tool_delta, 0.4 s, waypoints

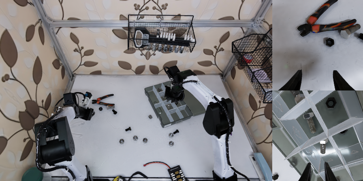R 193 787 561, -12 98 13, 97 15 -20, 22. L -292 826 508, 20 83 51, 93 0 -36, 54. Camera 881, -1 78 63, 100 1 0

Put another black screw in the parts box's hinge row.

R435519470488499538512 L500500500500500499499
